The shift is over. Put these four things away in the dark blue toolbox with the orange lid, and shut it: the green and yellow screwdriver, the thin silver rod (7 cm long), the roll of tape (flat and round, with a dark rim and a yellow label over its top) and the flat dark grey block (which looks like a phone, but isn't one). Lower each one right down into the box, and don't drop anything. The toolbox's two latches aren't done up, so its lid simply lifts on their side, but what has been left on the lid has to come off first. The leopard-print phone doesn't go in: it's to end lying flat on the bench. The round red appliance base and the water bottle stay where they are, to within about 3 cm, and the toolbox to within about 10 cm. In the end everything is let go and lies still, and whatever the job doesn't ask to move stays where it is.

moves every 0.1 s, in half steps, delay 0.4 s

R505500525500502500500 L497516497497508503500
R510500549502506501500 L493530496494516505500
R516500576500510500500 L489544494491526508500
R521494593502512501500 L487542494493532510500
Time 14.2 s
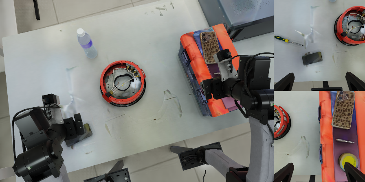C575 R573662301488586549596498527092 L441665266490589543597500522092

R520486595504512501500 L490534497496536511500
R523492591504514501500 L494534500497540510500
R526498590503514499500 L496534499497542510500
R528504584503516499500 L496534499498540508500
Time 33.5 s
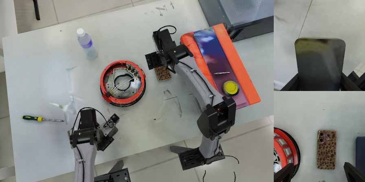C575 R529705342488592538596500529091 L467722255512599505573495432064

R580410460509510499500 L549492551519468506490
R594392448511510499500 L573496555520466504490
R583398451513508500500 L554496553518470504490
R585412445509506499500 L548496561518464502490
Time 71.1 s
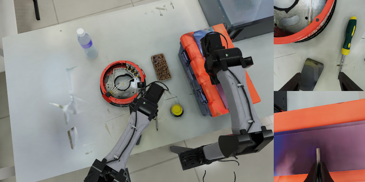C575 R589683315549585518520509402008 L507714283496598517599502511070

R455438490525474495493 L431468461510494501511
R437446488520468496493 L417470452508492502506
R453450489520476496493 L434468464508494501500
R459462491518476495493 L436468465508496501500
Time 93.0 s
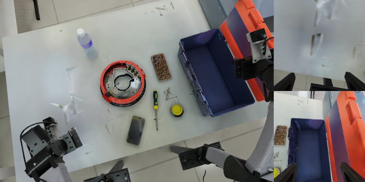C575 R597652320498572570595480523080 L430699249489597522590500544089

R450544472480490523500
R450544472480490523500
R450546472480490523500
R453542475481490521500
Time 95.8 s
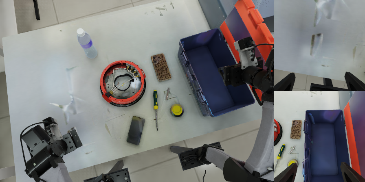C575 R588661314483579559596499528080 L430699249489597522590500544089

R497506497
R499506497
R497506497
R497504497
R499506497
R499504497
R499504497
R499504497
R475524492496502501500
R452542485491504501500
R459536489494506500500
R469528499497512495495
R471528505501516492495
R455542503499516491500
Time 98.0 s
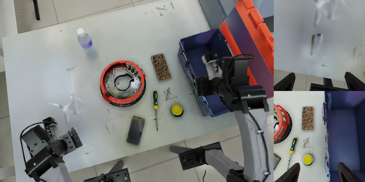C575 R566679306482587545596506527070 L430699249489597522590500544089

R471538512500518494500
R474544517499522491494
R467552517497522491494
R452566512493520489500
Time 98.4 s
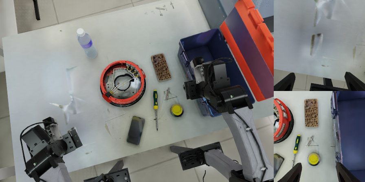C575 R558686303485590541597506523063 L430699249489597522590500544089

R469556513495518490500
R470554516497520491500
R466556514497520491500
R453566510493520489500
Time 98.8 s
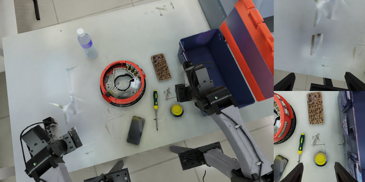C575 R550692301487592537598506518058 L430699249489597522590500544089

R465558510495516490500
R467558511497518491500
R467558511497518491500
R462564509495516488500
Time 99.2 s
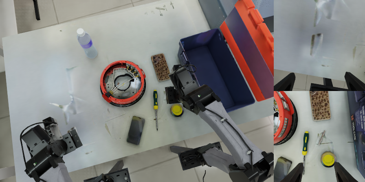C575 R542700299490594532599506513058 L430699249489597522590500544089

R472556510497514489500
R481546513503512490500
R486536517507510492500
R487540515505508491500
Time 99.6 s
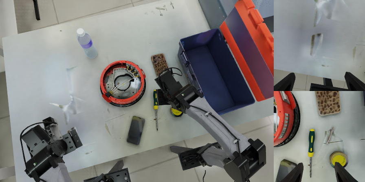C575 R534708297493596526600505508058 L430699249489597522590500544089

R492542512504506489500
R496538511504506489500
R500532513506506489500
R502532513506504489500
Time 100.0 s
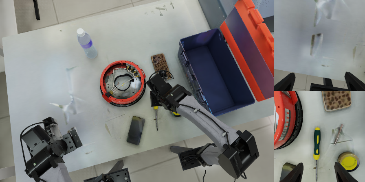C575 R529714296494597524600505505058 L430699249489597522590500544089

R502534513506504489500
R505538512504504489500
R505534512504504489500
R508528513504502489500
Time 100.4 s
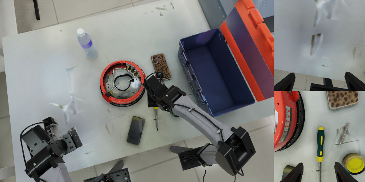C575 R527717296495597524600505504058 L430699249489597522590500544089

R508524513506502489500
R511520512506502489500
R511520512504502489500
R511518512504502489500
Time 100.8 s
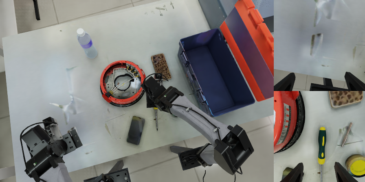C575 R526719296495597523600505503058 L430699249489597522590500544089

R511518512504502489500
R511518512504502489500
R511518512504502489500
R511518512504502489500
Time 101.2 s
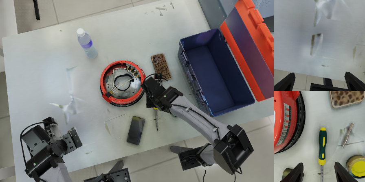C575 R525720296495597524600505503058 L430699249489597522590500544089

R509516511503502490500
R506508508504502493500
R503502505
R501500503
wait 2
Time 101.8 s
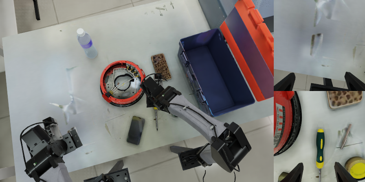C575 R527722297499597524600501503058 L430699249489597522590500544089

hold
hold
hold
R501522498494502500500
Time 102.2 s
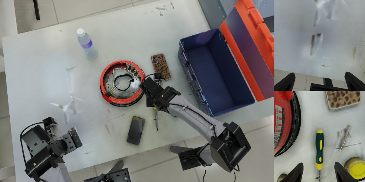C575 R527722297500597525600500502058 L430699249489597522590500544089

R501540496489502501500
R501538496489502501500
R501538496491502501500
R497532497494502505500
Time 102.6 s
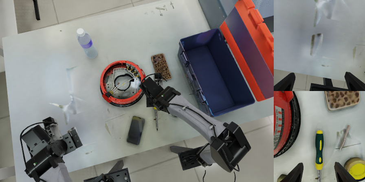C575 R527722297500597526600499502058 L430699249489597522590500544089

R497532497494502506500
R497528497494502506500
R496522499496502507500
R496520501496502507500
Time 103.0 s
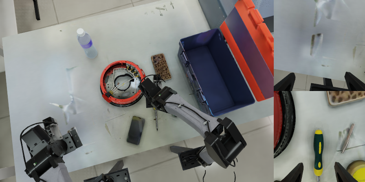C575 R527727297502597523600497502058 L430699249489597522590500544089

R498522499496502505500
R499522497494502505500
R499522497494502505500
R499520497496502505500
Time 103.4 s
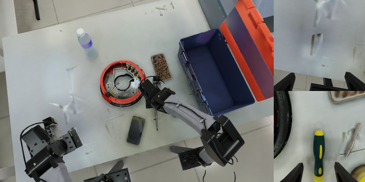C575 R527731297502597523600497502058 L430699249489597522590500544089

R499514497496502505500
R499510497494502505500
R498504499494502505500
R499504497494500505500
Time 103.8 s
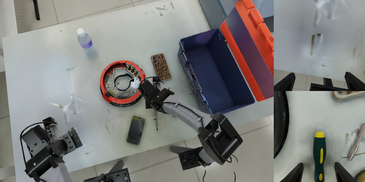C575 R527734297502597523600497502058 L430699249489597522590500544089

R499500497496502505500
R498500499496500505500
R499500497496500505460
R499500497494502505460
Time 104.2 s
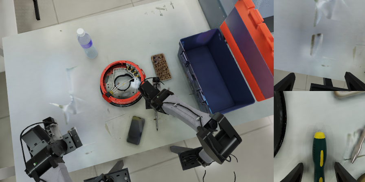C575 R527736297502597522600497502058 L430699249489597522590500544089

R499502497494500505462
R499502496494500505481
R499502496494500505482
R499502496494500505482
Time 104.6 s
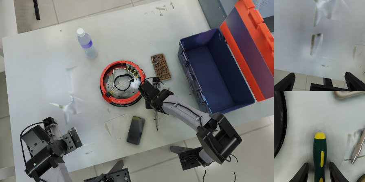C575 R527736297502597523600497501029 L430699249489597522590500544089

R499500497494500505490
R499472497494500505490
R501444498494500505490
R519404512499496502490
R544370527504492499490
R569352539508486496490
R586350540507482492490
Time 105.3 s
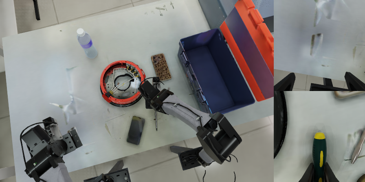C575 R527735297502597522600497502019 L430699249489597522590500544089

R593360536505478485490
R600368530502476482490
R606374530500474479490
R612374531502474480490
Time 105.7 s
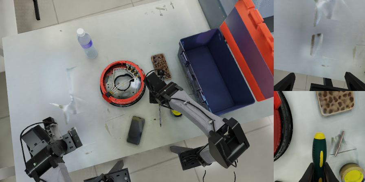C575 R532721302501597524600498502019 L430699249489597522590500544089

R617380533503472478490
R621390534501472477490
R615418528498474479490
R603446525494476479490
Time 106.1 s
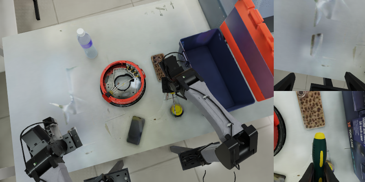C575 R545704311505596526599493508019 L430699249489597522590500544089

R593474523490476480490
R563486514490480484490
R564490516494480487490
R571488521497482489490
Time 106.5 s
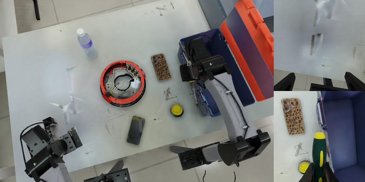C575 R563689320510595531598485514019 L430699249489597522590500544089

R587490530499482489490
R565488525501486492490
R560492530502484492490
R562494536506484494490
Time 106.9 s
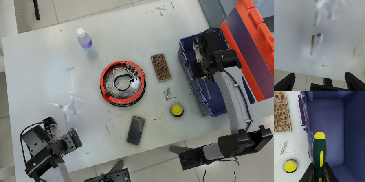C575 R574690322515595526595479521019 L430699249489597522590500544089

R576498543508486494490
R563494539509490497490
R557504539511488497490
R555514538511488499490
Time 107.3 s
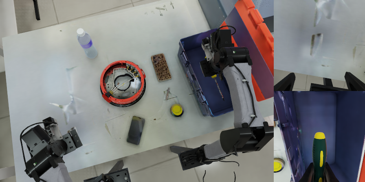C575 R585692324518596522594476526019 L430699249489597522590500544089

R563528541510490501490
R554528530506492502490
R530546524506492502490
R510558520506490502490
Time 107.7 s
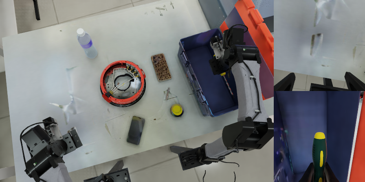C575 R596695328520595523592473527019 L430699249489597522590500544089

R505576518507490504490
R503548522510492503490
R504548527511494504490
R505554529514496502490
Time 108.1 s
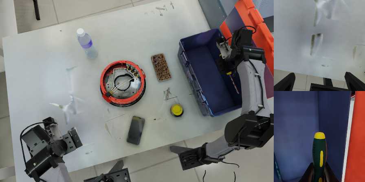C575 R604702330522595523592472527019 L430699249489597522590500544089

R505564523511496504490
R505568518510496503490
R507558523510496503490
R507544525512496502490
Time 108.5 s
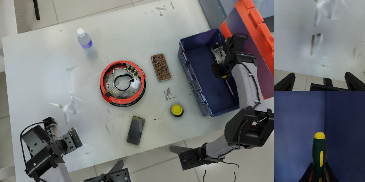C575 R604713330521595523592473529019 L430699249489597522590500544089

R506526527512496502490
R505520523510496501490
R506518521510496503490
R505522516508496502490
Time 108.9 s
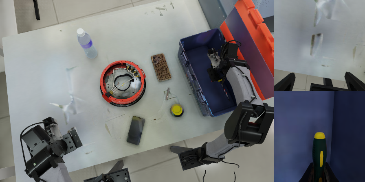C575 R604725329520595522592473530019 L430699249489597522590500544089

R505522512505496504490
R505518512505496504490
R505514512506496502490
R503514511506496502490
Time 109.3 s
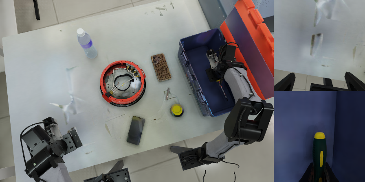C575 R604729331521595524592472529019 L430699249489597522590500544089

R503516509505496504490
R503512509505496504490
R503506511505496504490
R503500511505496504490
